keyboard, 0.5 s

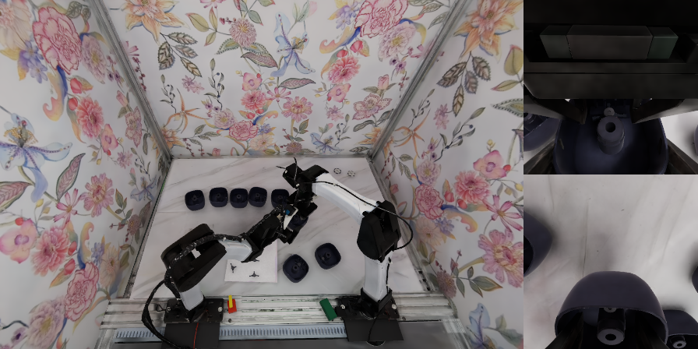R 150 787 446, -3 100 2, 67 4 -74, 46. L 123 793 420, 70 36 61, 66 1 -75, 83. Camera 910, 0 77 64, 100 0 0

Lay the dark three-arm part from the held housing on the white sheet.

R> f14 k2 l1 x1 L> x11
